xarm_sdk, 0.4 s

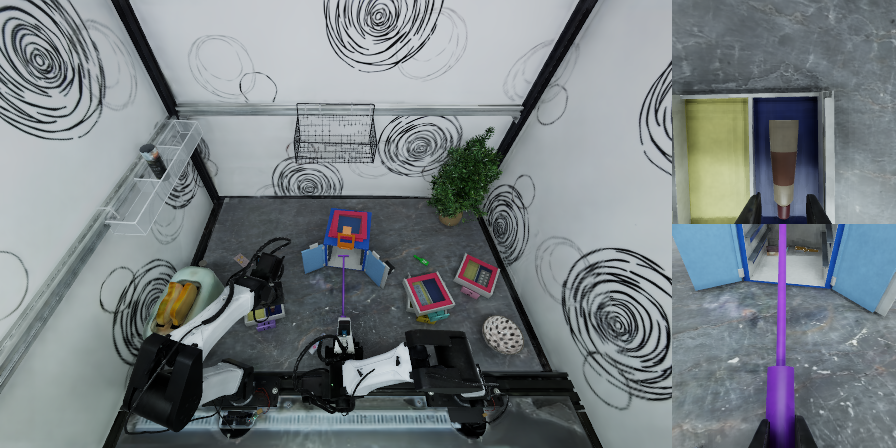R 149 26 60, 92 -1 -39, -1 -100 0, 16. L 254 262 63, 32 10 -94, 26 -97 -1, 25. Camera -126 52 888, 64 0 -77, 0 -100 1
right.set_servo_cartesian([148.5, 26.3, 59.8, 179.7, -66.8, -0.2])
right.set_gripper_position(141)
left.set_servo_cartesian([253.8, 261.8, 63.3, -179.5, -19.6, 14.9])
left.set_gripper_position(225)

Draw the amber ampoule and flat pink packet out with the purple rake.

right.set_servo_cartesian([169.6, 43.7, 65.9, 179.9, -53.0, -6.2])
right.set_gripper_position(0)
left.set_servo_cartesian([253.6, 261.8, 63.2, -179.5, -19.6, 14.9])
left.set_gripper_position(221)
